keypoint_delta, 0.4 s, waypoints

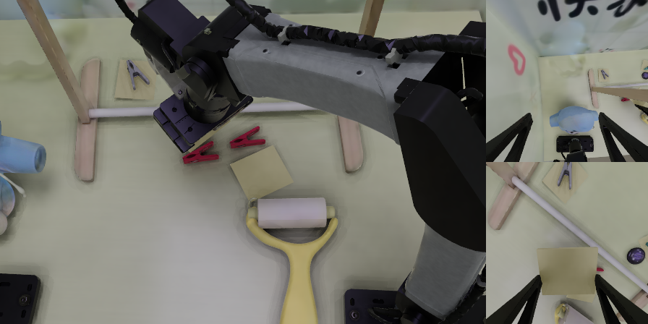R -71 608 352, -20 95 24, 75 0 66, 75. L -420 381 394, 2 87 49, 100 1 -5, 93. Camera 703, -1 90 43, 100 1 0

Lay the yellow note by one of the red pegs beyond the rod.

R492504620526500438432502487 L500500500
